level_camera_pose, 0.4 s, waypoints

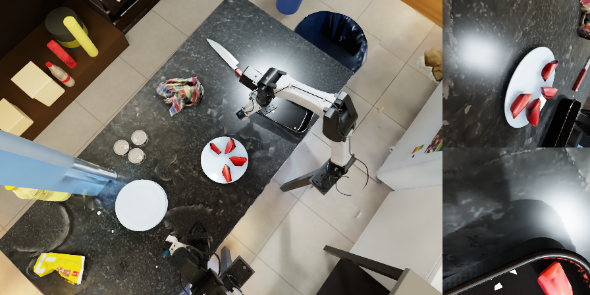R 159 1050 408, 1 100 1, -54 0 84, 43. L -77 980 -47, -6 65 76, -7 -76 64, 19. Camera 1143, 0 97 23, 100 0 0
R540762352501600501446500584043 L481745238494565576493424564019

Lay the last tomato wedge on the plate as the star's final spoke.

R549762373502600499421502561043 L481745238495565576493424564020
